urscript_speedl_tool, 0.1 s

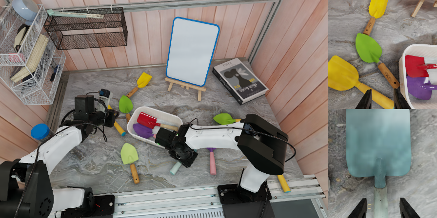R 62 817 276, 6 99 8, 80 0 -60, 40. L -237 716 451, 34 67 66, 93 -14 -34, 28. Camera 846, -2 84 55, 100 2 0

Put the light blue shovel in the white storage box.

speedl(in_tool([-0.002, 0.004, 0.023, 0.00, 0.00, 0.00]), a=5) # right
rq_move(157) # right
speedl(in_tool([0.000, 0.000, 0.000, 0.00, 0.00, 0.00]), a=5) # left
rq_move(181) # left
